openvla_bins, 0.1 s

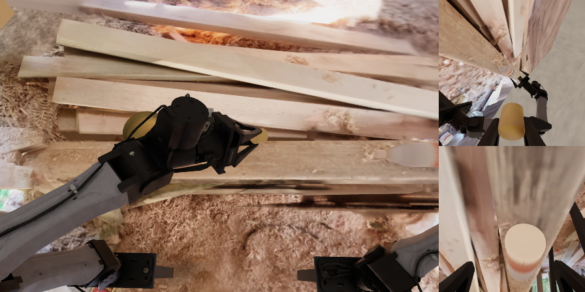R 625 -4 704, -24 18 96, -2 98 -19, 89. L 67 -18 576, 83 -15 53, 19 -82 -54, 27. Camera 763, -5 -41 -91

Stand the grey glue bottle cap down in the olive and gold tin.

128 128 128 128 128 128 250 128 128 128 128 128 128 48
